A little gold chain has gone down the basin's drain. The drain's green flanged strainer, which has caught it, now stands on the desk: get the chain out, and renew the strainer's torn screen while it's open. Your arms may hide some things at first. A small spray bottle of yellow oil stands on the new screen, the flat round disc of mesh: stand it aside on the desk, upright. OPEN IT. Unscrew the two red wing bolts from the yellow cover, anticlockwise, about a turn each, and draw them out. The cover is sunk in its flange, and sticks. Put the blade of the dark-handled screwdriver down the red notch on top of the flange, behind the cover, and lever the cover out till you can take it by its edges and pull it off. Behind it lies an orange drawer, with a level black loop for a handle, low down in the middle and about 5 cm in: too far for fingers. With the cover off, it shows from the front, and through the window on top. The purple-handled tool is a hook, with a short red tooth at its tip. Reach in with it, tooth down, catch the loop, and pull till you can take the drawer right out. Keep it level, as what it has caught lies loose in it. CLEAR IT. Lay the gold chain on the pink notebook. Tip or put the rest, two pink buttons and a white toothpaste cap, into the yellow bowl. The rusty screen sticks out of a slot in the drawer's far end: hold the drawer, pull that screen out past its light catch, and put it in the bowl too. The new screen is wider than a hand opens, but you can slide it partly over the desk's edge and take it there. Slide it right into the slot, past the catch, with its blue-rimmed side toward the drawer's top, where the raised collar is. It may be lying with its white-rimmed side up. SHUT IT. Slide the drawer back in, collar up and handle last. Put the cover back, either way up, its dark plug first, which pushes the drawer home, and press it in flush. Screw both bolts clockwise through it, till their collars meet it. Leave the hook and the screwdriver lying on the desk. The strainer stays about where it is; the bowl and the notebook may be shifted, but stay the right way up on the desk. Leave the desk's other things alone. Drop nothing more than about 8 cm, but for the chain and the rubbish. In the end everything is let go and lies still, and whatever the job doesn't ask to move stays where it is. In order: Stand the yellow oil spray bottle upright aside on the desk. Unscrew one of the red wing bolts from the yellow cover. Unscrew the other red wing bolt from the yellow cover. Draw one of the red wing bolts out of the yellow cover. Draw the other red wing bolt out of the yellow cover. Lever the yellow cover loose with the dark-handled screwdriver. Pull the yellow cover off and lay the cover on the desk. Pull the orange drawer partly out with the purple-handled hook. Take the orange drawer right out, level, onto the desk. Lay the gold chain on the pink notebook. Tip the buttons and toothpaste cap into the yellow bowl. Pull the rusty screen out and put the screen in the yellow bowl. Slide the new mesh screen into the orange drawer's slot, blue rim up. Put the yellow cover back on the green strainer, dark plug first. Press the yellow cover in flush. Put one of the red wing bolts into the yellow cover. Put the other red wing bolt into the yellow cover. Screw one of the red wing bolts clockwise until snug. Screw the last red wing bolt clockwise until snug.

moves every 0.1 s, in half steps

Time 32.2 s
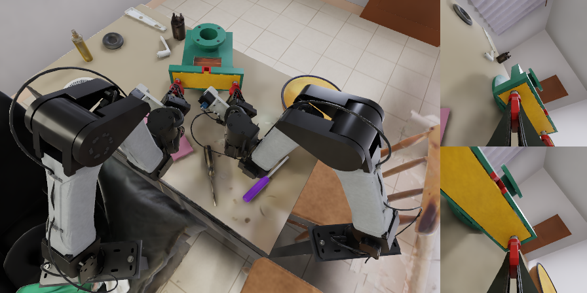C563 R516628361504501600549413499010 L473627362500500600544410500010

R490470473502496425490 L508478473500506425491
R489472467501496464490 L505478467501504462491
R491474463501496482490 L505478465499504480491
R489480461501498496490 L505482467498502488491
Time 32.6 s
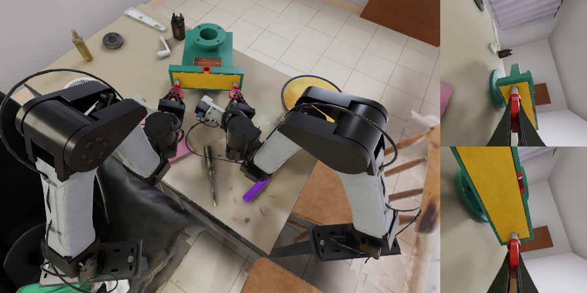C563 R516627358502501600527404501010 L473627358502503600524403502010

R489482461501498504490 L506486469499502490491
R489484463499498508490 L506488473499500492491
R489486467499498510490 L505488475499500494491
R490484469500498512490 L505488475
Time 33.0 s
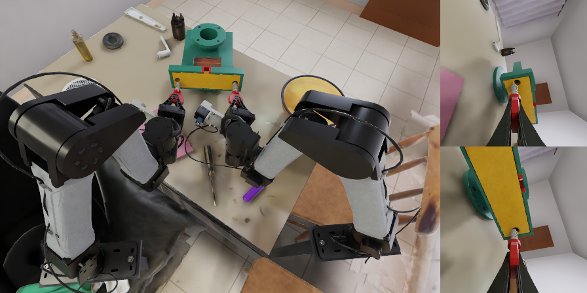C563 R516628354503503600528404502010 L473628354502506600523403505010

R492486471500498512490 L503486477499500494491
R492484473500498514490 L503486479501500494491
R491474477502498516490 L504480483503500492491
R490470483504498516490 L502480488503500494491
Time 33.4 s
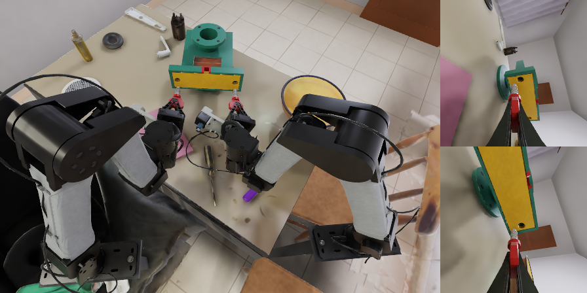C563 R517631352502506600529404505010 L473629352502509600524403508010

R488466488504498514490 L503476492505500493491
R488464489506500511490 L503476494505500493491
R488464489506498511490 L503478494505500493491
R486464490506498511490 L503478494505500493491
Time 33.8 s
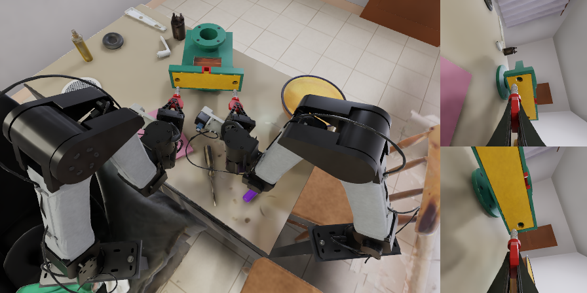C563 R516630351502505600531405504010 L473628351502508600522403507010

R489468493505498509490 L503482495503500495491
R495482497503500506490 L502488498
R498492498 L502496498
hold
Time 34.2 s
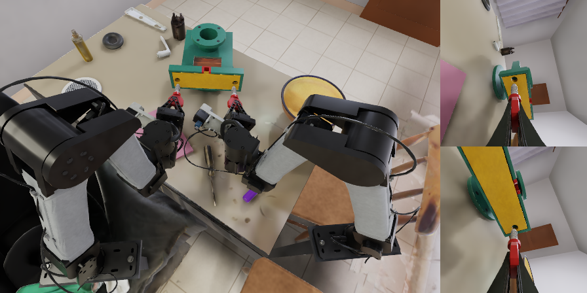C563 R515627350502504600534406503010 L473626351502506600521402506010

hold
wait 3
R498500500500500546490 L500502500501502548491
R498500500501502595490 L500502500503504594491
R498500500502504633490 L500502500503504635491
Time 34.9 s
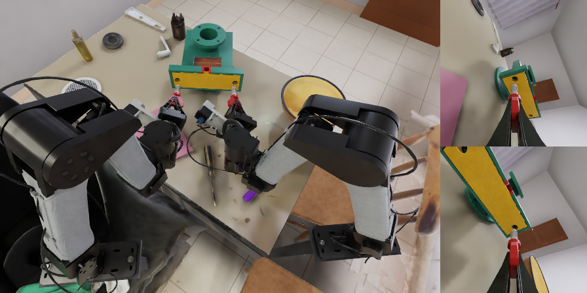C563 R515627350502504600556417502010 L473626351502506600543410505010

R498500500503504653490 L500502500503506655491
R494502503497504624490 L500502500505506665491
R489504506492504590490 L500502500503506669491
R485504508490502562490 L471506506500514629491
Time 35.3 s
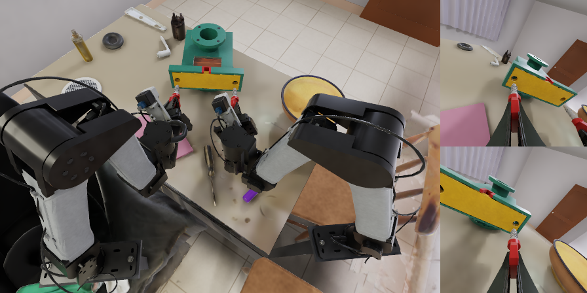C563 R515629350502509600590456502010 L473627350502507600593463501010

R481500509493500549490 L441510512496522587491
R481502509493498537490 L433506515493524549491
R485508508490498532490 L437500515492530531491
R487510510490498528490 L449502511491538523491
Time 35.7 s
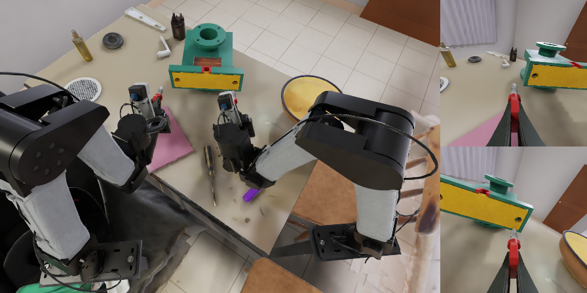C563 R514631350502515599595470503010 L459629352506515599599491496010

R489504510492500527490 L459500508492536517491
R492504513492502527490 L464494519496540515491
R494508513490502528490 L466488533498544514491
R494506515491502525490 L473482536502540512491
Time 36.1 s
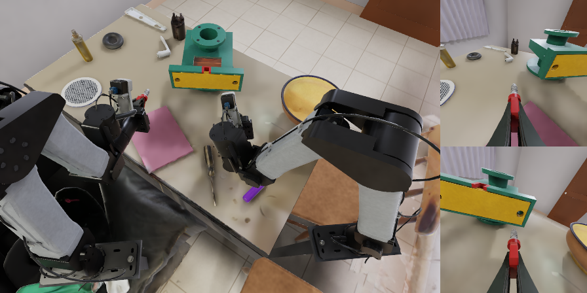C563 R514634350501522598598478504010 L447632355516525595599496485010

R497520519491502523490 L487482552506546511491
R499536524489504522490 L497494563505552509491
R501534522490504518490 L499498553505542507491
R502536526495504519490 L505520552501542506491
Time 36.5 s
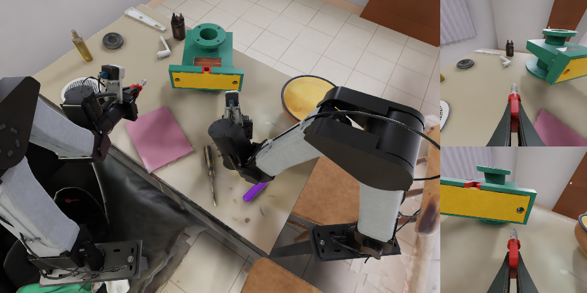C563 R514636351500526597599489503010 L444631363532526591595499468010

R500540530497504519490 L508530559499546506491
R502544530496504515490 L503526562501540506491
R505552534494504513490 L505526562505538503491
R503552536494504513490 L512530559505536503491
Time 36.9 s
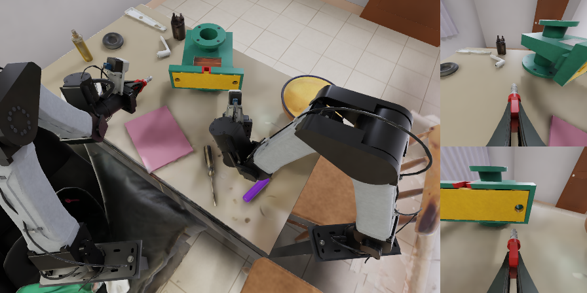C563 R513639354500526597600499501010 L444636373546529584588499452010

R504548532495504509490 L509530547504528501491
R508544525 L511530535504518501491
R507540519496502499490 L512526531506512501491
R509540519495500495490 L513528533506508501491
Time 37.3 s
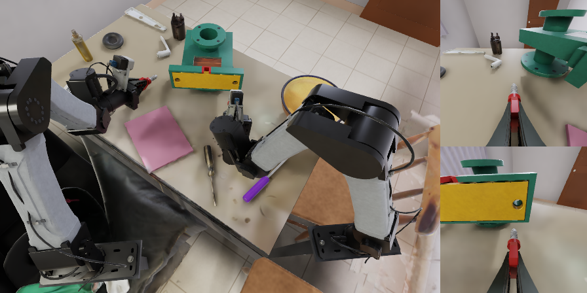C563 R513641356500526596600503499010 L445640379551528581585500447010

R509538519497500492490 L510526531506506501491
R510538517497500492490 L512522525504506501491
R510536517495500493490 L513520520
R508534515495500493490 L511518519502504500491
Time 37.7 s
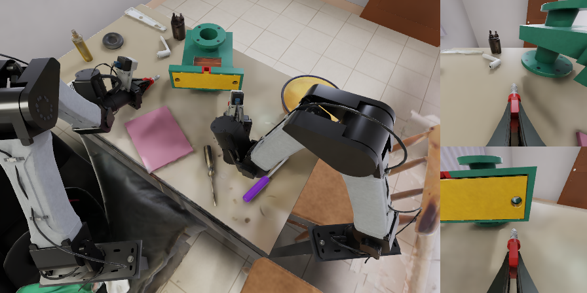C563 R514643357500526596600504499010 L446643381552528581584500445010

R506532515497500492490 L510520517
R506534515497500492490 L510522517500502500491
R508534515495500491490 L508520515
R508532513495500491490 L504518518
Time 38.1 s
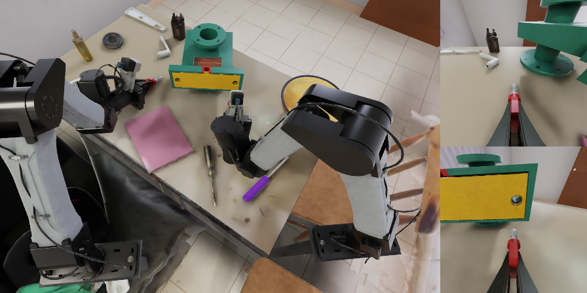C563 R514643358500526596600504499010 L448645382553528580583500445010

R508530513497500490490 L502516518
R508530513497500492490 L502516516
R508530513497500490490 L502514512
R507524509497500492490 L502512512
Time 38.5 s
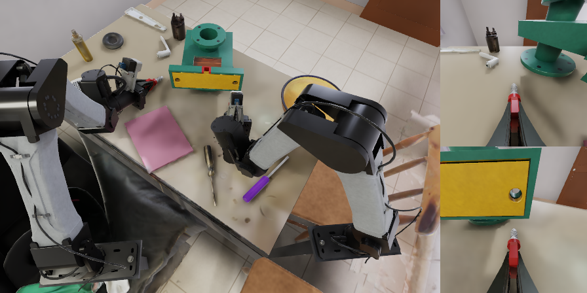C563 R515646359501527596600501499010 L448645383553528580584500445010

R503512506 L500510512
R500504502500500498530 L502510512
R500502502500500500530 L501510506
R502502500500500500521 L500510502
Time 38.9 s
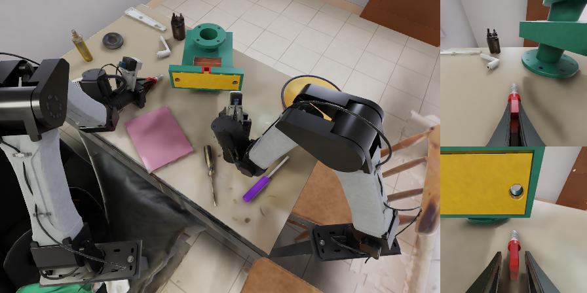C563 R514646359501527596600500499038 L448645384553527581584501445010

L502510500
R502504498 L502510498
R502504498 L501510496
R502504498 L501510496496502499531
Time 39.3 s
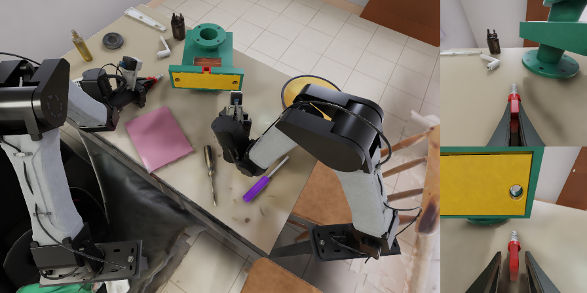C563 R515646359501527596600500499039 L448645385553527581583501445014

R502504498 L501510496496502499531
R502504498 L501506496498502498520
L500492500
L500490500
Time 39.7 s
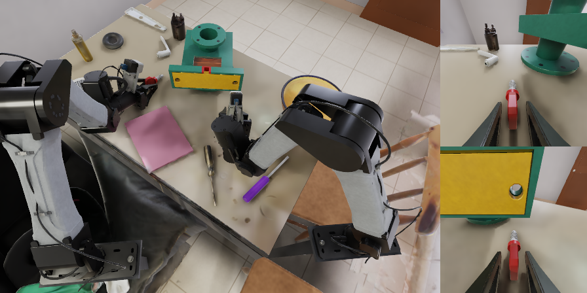C563 R515647359501527596600500499039 L449648384554528580583500444039

L500490500
L498490500
L498490502
L498492502
L498492502
L498492502
L498492502
L498492502
L500492502
L500492502
L500494500
L498494500
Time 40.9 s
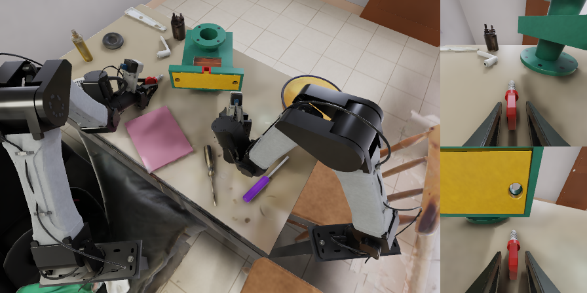C563 R515647359501528596600500499039 L449648384554528579583499444039

L500494500
L500496500
L500496500
L500496500
L500496500
L500496500
L500496500
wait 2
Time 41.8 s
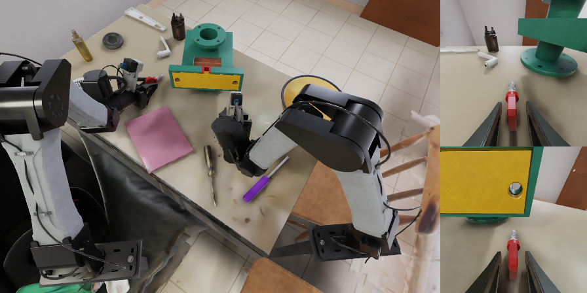C563 R515647359501528596600500499039 L449647384554527580583500444039

hold
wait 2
R504472459500500498500 L473476465496498501500
R507444418499500496500 L448452431494496501500
R514412423504490501511 L466444416486492504506
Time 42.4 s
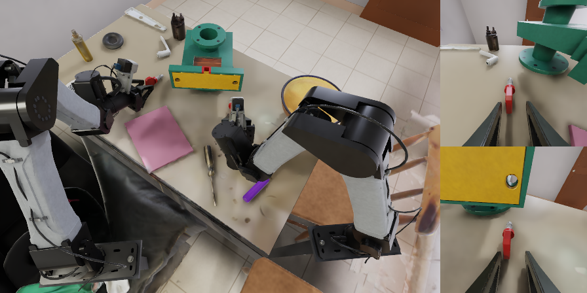C563 R517646351501531595600494501042 L445642377553530579584497446040

R511388452510478515510 L493452420483488508506
R512410486510484517505 L511484448487492508500
R511426507507474509500 L530502457479490509500
R512436516506462503500 L542520456467484511500
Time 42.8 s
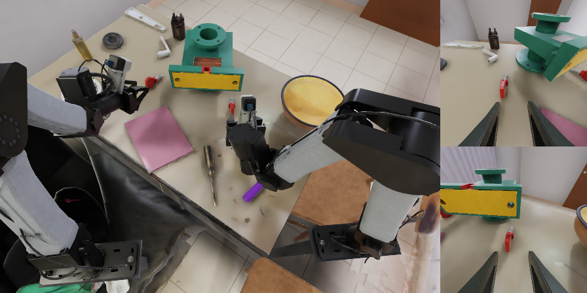C563 R520635347489528595599500511049 L447636367549540578586493449044

R519426522508452501500 L555512446463480511500
R513416520510444503500 L554498452465476513500
R506418517510438503500 L546500451461472513500
R502420516510434503500 L541506450460470514500
